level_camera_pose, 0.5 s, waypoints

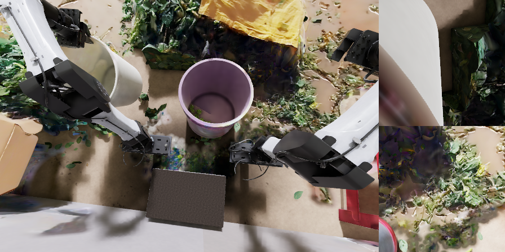R 401 406 265, 24 88 42, 87 -1 -48, 95. L -365 463 414, 7 95 30, 16 -31 94, 5. Camera 916, -6 97 24, 100 6 0
R600602316524588542587499452095 L409616354507595530516469594005

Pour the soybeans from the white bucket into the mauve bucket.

R600602316524588542588499452095 L409619349505598521531479593000
